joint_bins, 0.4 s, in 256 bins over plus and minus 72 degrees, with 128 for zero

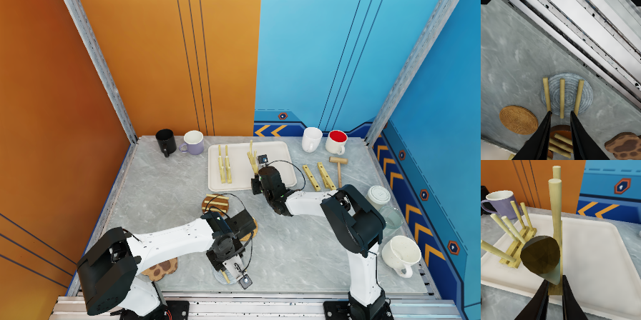R joints 36 118 66 22 18 11, 468 -22 78, 85 25 -47, 27 -96 -1, 18. L joints -55 85 53 -53 4 89, 136 83 62, -1 -12 -99, -58 81 -9, 28. Camera -129 51 874, 65 0 -76, 0 -100 0

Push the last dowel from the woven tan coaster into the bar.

132 142 150 118 136 134 0 127 128 128 128 127 128 78
